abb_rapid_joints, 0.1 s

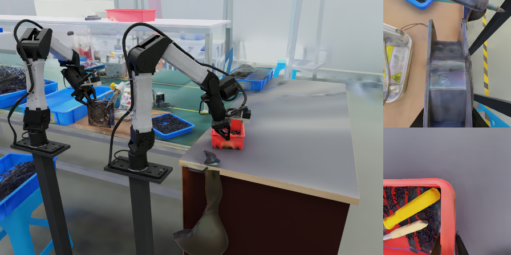R joints -40 94 57 -33 6 36, 264 -470 58, 21 -30 -93, -96 -25 -14, 12. L joints 13 103 70 -69 39 103, 294 190 94, -1 -64 -76, -100 -6 6, 39. Camera -773 -751 556, 85 35 -40, 38 -92 0
T_ROB_R: MoveAbsJ [-39.8,94.1,57.4,-33.3,6.0,36.3], vmax, fine, tool0;
T_ROB_R: g_MoveTo 12.5;
T_ROB_L: MoveAbsJ [13.0,102.5,70.2,-69.5,39.2,102.6], vmax, fine, tool0;
T_ROB_L: g_MoveTo 38.6;

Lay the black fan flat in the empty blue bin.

T_ROB_R: g_MoveTo 0.0;
T_ROB_L: MoveAbsJ [18.9,94.5,75.3,-78.7,37.2,103.3], vmax, fine, tool0;
T_ROB_L: g_MoveTo 0.0;
